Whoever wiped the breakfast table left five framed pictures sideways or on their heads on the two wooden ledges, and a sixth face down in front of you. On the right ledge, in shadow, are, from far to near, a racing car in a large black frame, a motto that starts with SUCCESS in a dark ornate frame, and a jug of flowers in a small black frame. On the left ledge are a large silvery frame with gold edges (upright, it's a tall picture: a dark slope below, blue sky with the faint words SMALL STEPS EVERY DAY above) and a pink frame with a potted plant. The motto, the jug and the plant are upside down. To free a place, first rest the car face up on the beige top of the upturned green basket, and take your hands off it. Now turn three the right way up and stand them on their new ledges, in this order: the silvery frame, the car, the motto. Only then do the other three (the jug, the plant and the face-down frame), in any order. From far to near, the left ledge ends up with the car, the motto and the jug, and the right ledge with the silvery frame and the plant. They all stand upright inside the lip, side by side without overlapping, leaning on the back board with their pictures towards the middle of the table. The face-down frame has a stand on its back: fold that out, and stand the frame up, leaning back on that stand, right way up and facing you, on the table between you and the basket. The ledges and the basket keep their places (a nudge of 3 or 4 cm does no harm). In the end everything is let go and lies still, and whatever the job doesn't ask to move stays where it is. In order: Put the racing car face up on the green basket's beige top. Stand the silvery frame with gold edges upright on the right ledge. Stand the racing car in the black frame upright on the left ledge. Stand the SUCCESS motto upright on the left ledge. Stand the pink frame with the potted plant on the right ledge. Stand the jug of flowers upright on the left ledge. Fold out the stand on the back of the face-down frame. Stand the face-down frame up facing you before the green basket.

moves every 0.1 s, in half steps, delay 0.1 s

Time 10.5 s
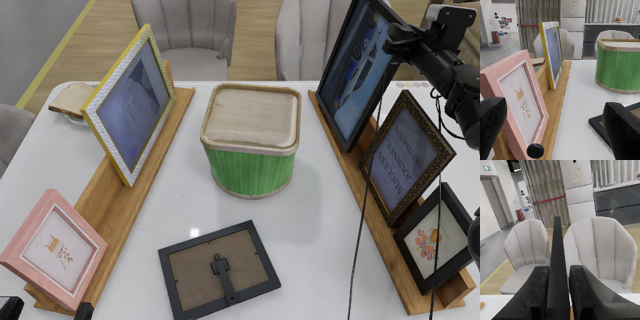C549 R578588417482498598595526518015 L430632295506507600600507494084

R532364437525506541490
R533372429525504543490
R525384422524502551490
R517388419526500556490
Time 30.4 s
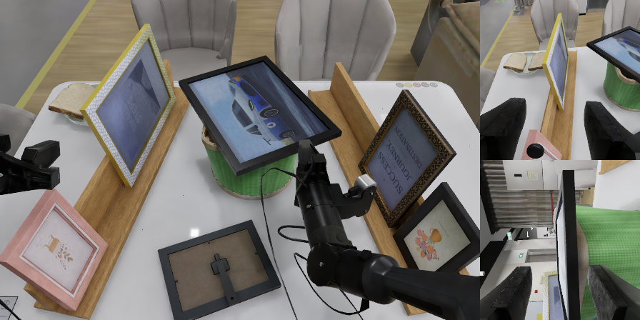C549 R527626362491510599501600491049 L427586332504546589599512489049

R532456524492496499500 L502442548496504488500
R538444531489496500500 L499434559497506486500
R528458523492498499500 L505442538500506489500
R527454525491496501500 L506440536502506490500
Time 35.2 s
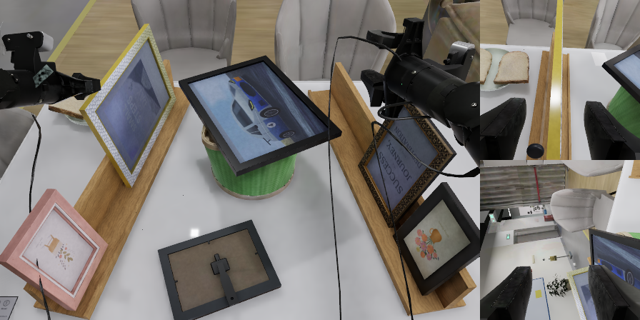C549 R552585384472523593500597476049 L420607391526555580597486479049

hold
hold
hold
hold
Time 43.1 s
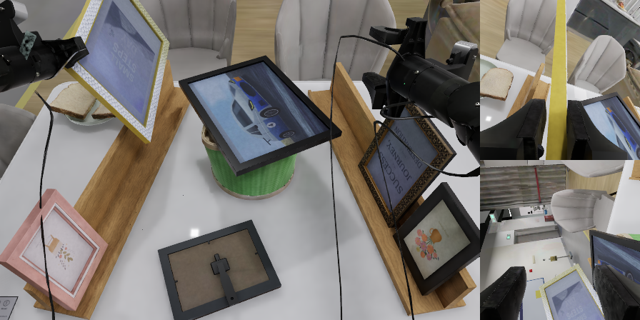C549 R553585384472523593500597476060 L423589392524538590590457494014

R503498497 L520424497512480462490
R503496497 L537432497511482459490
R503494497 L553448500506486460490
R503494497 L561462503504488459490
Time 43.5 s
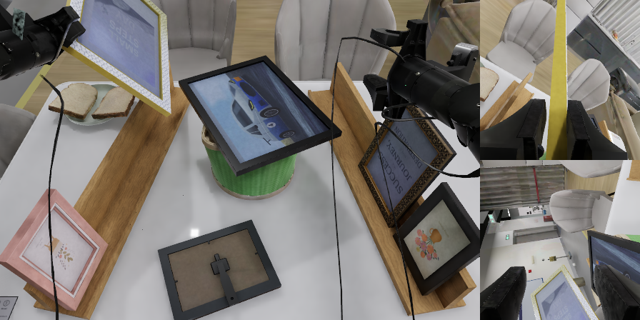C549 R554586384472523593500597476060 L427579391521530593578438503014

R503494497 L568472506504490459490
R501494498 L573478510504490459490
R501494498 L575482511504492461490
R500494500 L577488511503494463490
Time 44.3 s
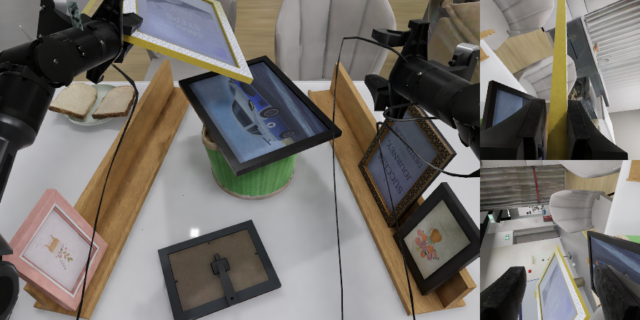C549 R554586384472523593500597475060 L454578391528526593545412511014

R498496506 L555504518505494476490
R495498507 L564502517505496474490
R497498508 L554494516506496477490
R494500511 L558498517506498477490
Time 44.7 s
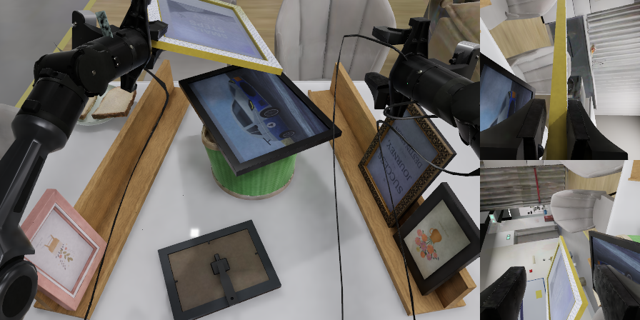C549 R554585384472523593499597476060 L465582393530526592530406517014

R491500512 L562500516507498475490
R490500511 L549492516509496480490
R489500513 L550488514511498481490
R489500513 L545486512511498483490
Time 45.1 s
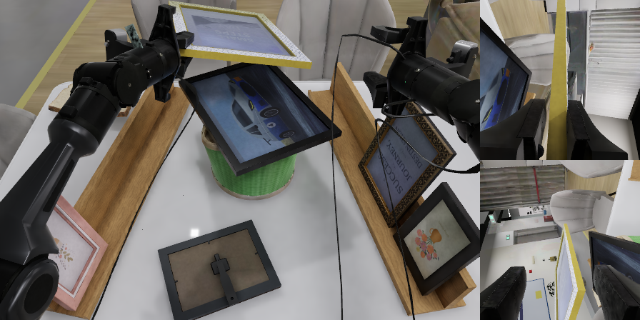C549 R554586385472523593499597475060 L477588394534527590515404523014

R489500513 L538482512513498483490
R490498511 L530474511515498488490
R490496511 L524470511516498491490
R490496511 L518466509517498494490
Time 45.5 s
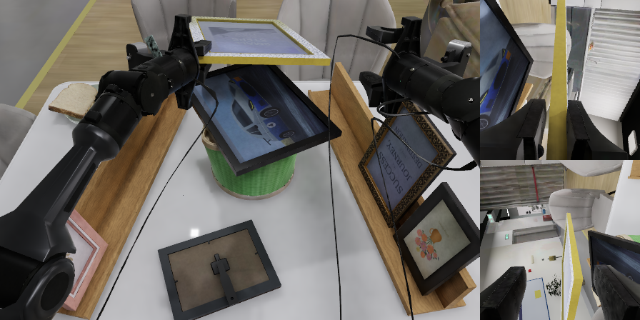C549 R552587387471524593500597475060 L483592395537527589507404526014

R491496512 L514464507517498494490
R494496511 L512462507519498494490
R494494511 L512462507518498496490
R495492509 L512462507518496496490
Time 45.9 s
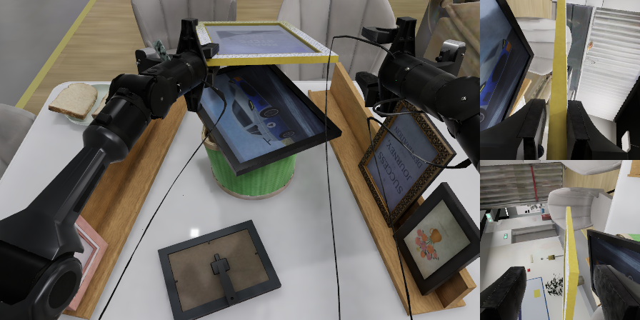C549 R551588388471525592500597474060 L486593395538526589502404528014

R494490511 L512464507518498496490
R497490509 L509462505518498498490
R499490508 L502458505519498501490
R500488504 L500454504519498501490
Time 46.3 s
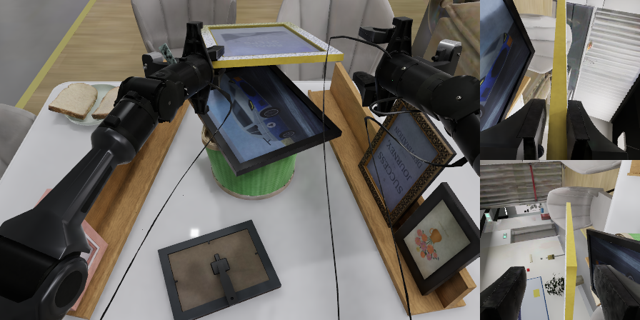C549 R550588389470525592500596474060 L488595395538526589499404529014

R500488504504504500500 L499454504521498501490
R500486504504504500500 L497452503520498503490
R500486504504504500500 L497454503520498503490
R501488503 L497460501518498502490
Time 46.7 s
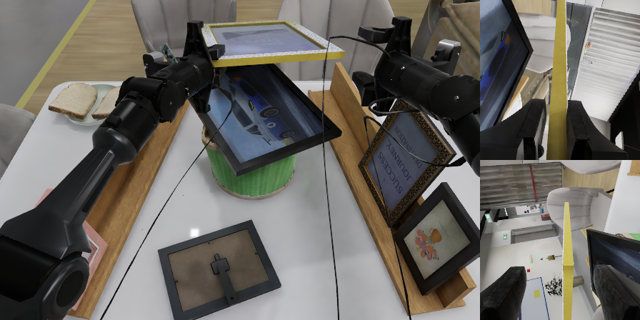C549 R550588389471525592500597474060 L489594396538524589498404527014

R501494503 L497470501513498500490
L498482499508500501490
L499490497
L499496497
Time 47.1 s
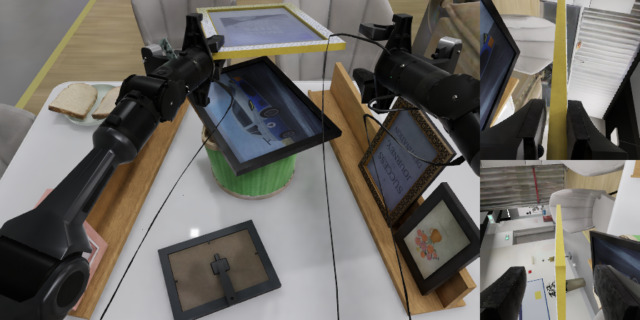C549 R550587389472524593499597475060 L488590397537518591499402520014

hold
hold
hold
hold
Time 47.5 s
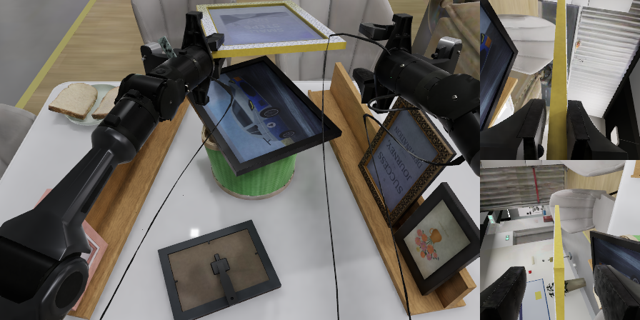C549 R550587389472524593499597475060 L488589396537518591499402520014

L499504502
hold
hold
hold
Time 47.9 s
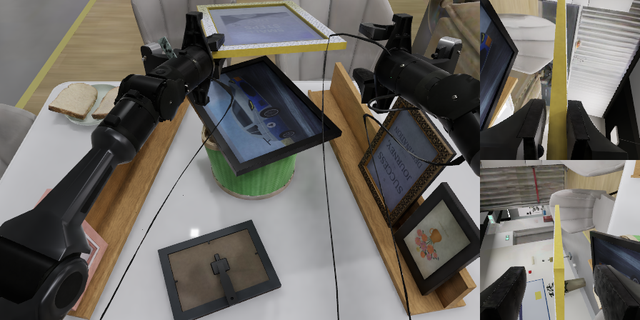C549 R550587389472524593499597475060 L488589396538518591499402520014

R492490510504500500500
R485480522507502498500
R472482541507502498500
R464490553507502498500
R460504556
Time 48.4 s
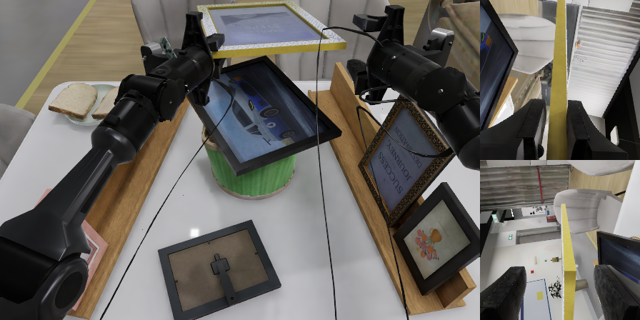C549 R547585394472521594500598478060 L488589396538518591499402520014

R465508549
R476504536
R483496528
R488492521502502501500
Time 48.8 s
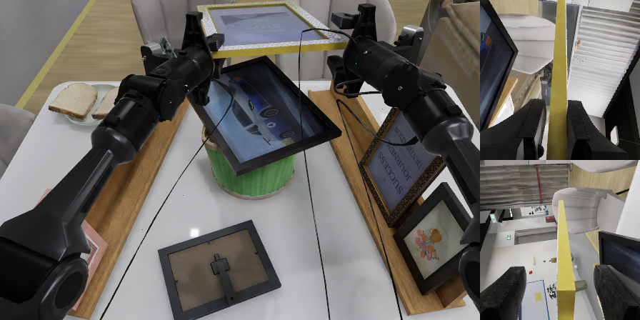C549 R540589403473521594500597478060 L488589396538518591499402520014

R488490515
R490490511
R494486504
R497486503
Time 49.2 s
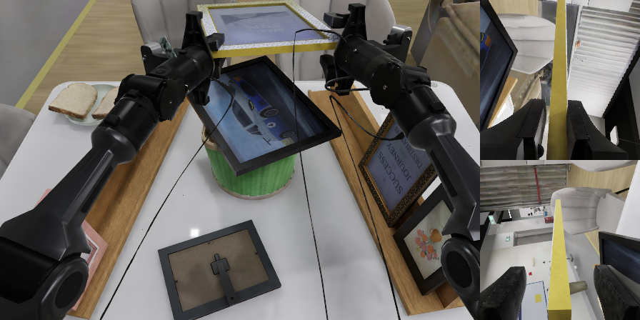C549 R538591407473523594500597476060 L488589396538518591499402520014

R499486502
R499486504504500500500
R497486503
R498482499
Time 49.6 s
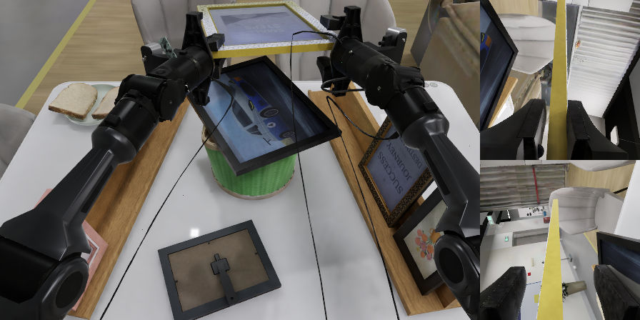C549 R537593408473523593500597476060 L489589396538518591499402520014

R501478496
R502474494
R505472493505500498500
R505472493
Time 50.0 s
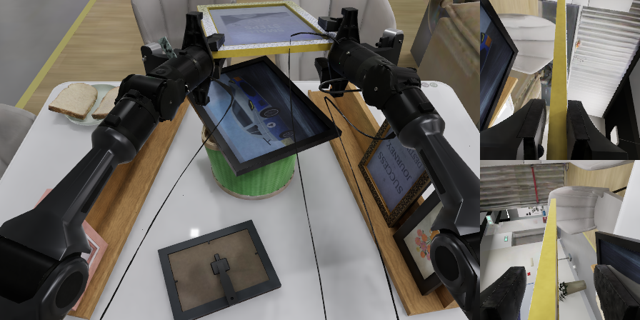C549 R537594409473524593499597475060 L489589396538518591499402520014

R505474491
R505476493505500498460
R505478493505500498460
R504482495504500500460
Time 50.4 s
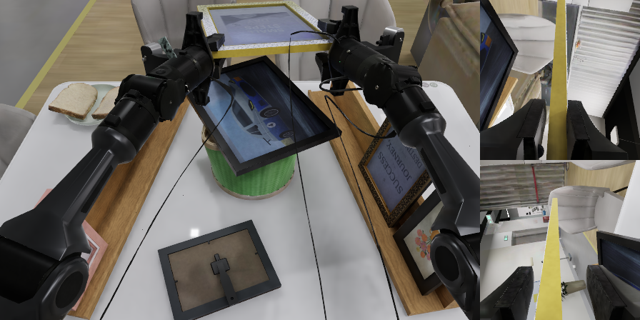C549 R537592408472523593500597476036 L489589396538518591499402520014

R503488497503500499474
R503496499502500501488
R503496499501502503488
R502498501499502502488
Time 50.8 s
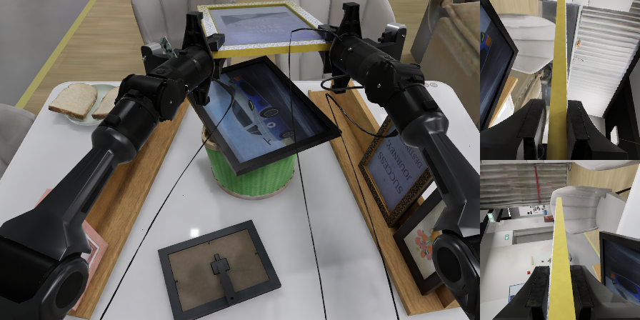C549 R537591408473522593501597477014 L489589396538518591499402520014

hold
hold
hold
hold
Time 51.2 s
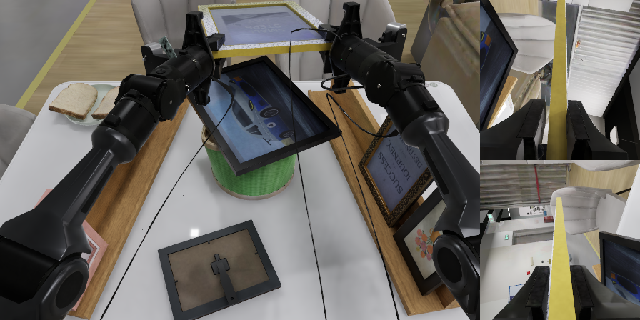C549 R537591408473523594502597477014 L489589396538518591499402520014

L500502500498498499540
L500502500500500500540
R502496501 L498506499497500501538
R504486501508500496490 L500522500493500506518
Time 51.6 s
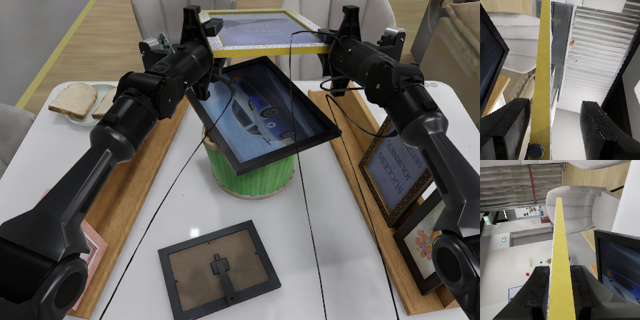C549 R537594408473526592499596472014 L488585396538513592496401515055

R504480501510500497490 L502530501490500505500
R504478501509500499490 L501530503490500505500
R504480500508500501490 L501526503492500504500
R503484499506500502490 L501522503494500504500
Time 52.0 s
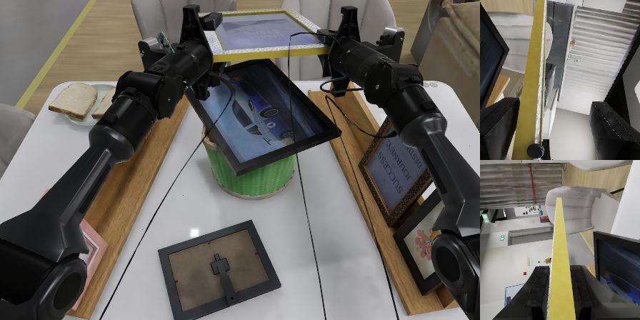C549 R537593408473525593503597474014 L488586396538514592496402517059

R504486500 L489528500494502504500
R503486499 L479536499492502504500
R503488499 L460534487492504504500
R499488497502502507490 L438526484496502500500
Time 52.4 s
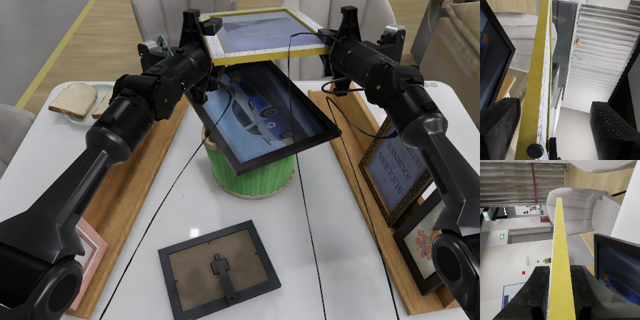C549 R537593408473525593505597476014 L487588395539517590499402519059

R495488496502500507490 L424514474496504499500
R495490496502500507490 L420506468
R495490496 L446510478
R492492493499496502490 L451514484494510498500
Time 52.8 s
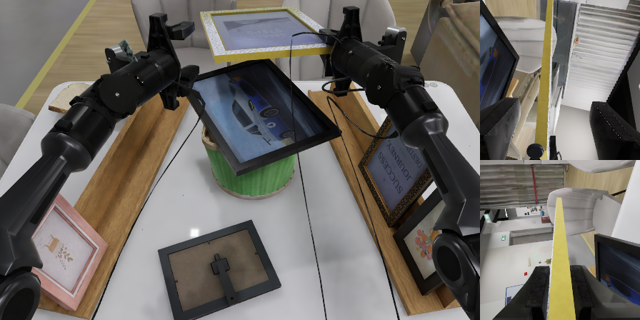C549 R538593408473524593502597476014 L473585389539515591499401517059

R488492487495490502490 L445522486490516498500
R485494477493484502490 L438530488488524498500
R485492471489478502490 L431532490487528495500
R487490465490474503490 L438538494486534493500
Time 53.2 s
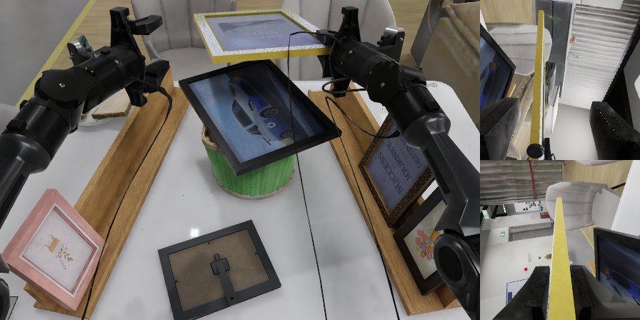C549 R536593407468526591502596474014 L461583388542514590500401516059

R489490462490470505490 L444540496486538491500
R487490455489464507490 L452542502485540488500
R483496449488460508490 L455546507485540488500
R478502443488454510490 L461548507484540486500
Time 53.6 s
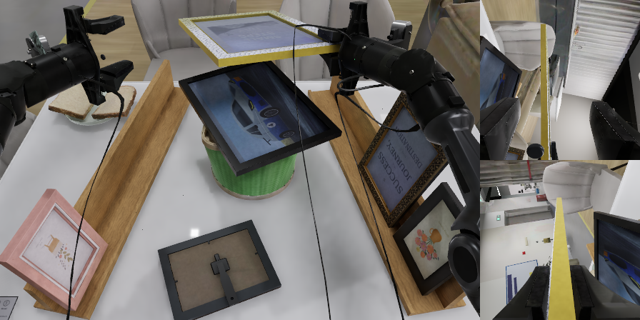C549 R536589402456526586503596472014 L446583389550516585502402517059

R473506439490450511490 L466548507485540484500
R473512452490460509490 L489538500487534483500
R471514451490460511490 L498538499485532482500
R470516448489460513490 L500538500486528480500
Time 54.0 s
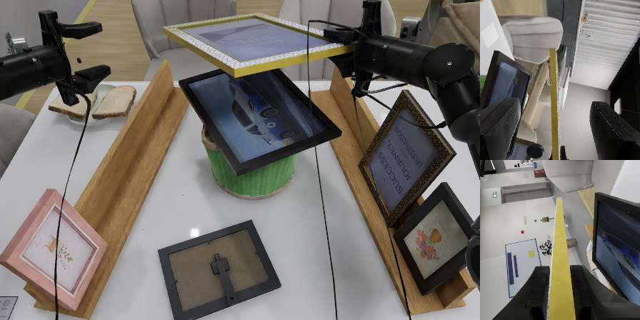C549 R537587397443525579505596473014 L435588392558519579504402520059

R470518448488458515490 L505536498486528480500
R468516443488456515490 L508538496486526480500
R466514443490456516490 L510534495488524481500
R463516444489456517490 L516530491490524481500
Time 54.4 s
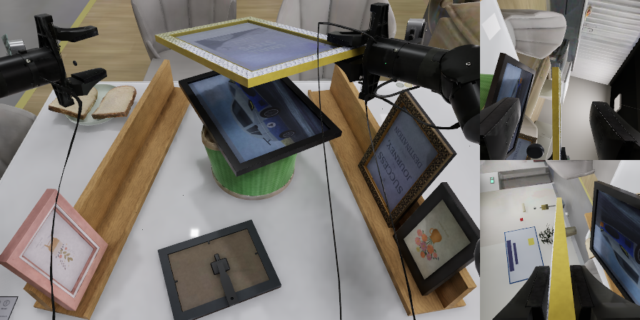C549 R538587393436524573506596473014 L432591395562520576503403523059

R462514448489460517490 L521526489489524483500
R462514448489460517490 L529518485490522481500
R462514446489460517490 L537514482490520481500
R463512444489458519490 L541512481492520482500
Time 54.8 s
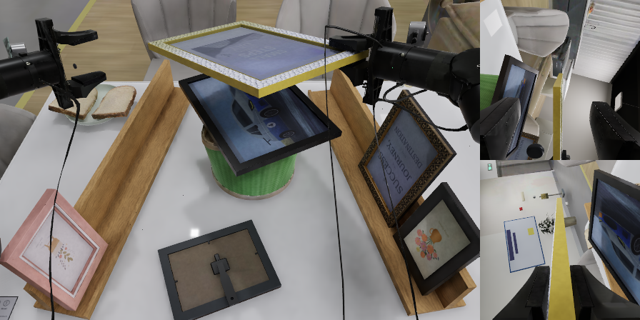C549 R539588390430523568506596474014 L431594396563520575503403524059

R463512444489458519490 L541512481492520482500
R462510448489462519490 L539508480494518483500
R462510454489466519490 L539504480494518483500
R462510458487468517490 L535502481495518483500
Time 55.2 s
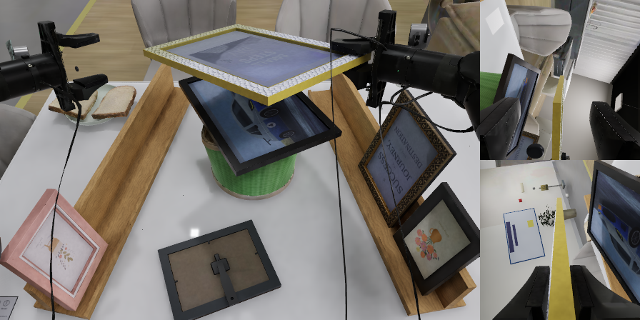C549 R539588388427522564506597475014 L431595396564521574502403526059

R462508458487468517490 L532500482495518483500
R462506458489468517490 L532500482495518483500
R462506458489468517490 L532500484495518483500
R463506461490470516490 L530500483495516485500
